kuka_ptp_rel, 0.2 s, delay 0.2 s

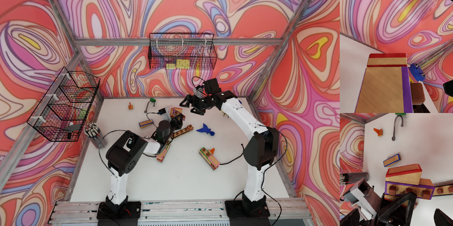R joints 21 115 111 -47 -31 34, 451 -34 232, 31 68 -66, 10 -72 -69, 90. L joints -35 115 53 56 -5 -46, 455 8 151, 86 -49 -10, -28 -64 72, 43. Camera -116 69 891, 63 -1 -78, -1 -100 0

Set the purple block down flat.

R: PTP_REL {A1 -0.12, A2 0.03, A3 0.19, A4 -0.15, A5 -0.27, A6 -0.17}
R: GRIP(90.4)
L: PTP_REL {A1 0.00, A2 0.04, A3 0.01, A4 0.11, A5 -0.01, A6 0.05}
L: GRIP(0.0)
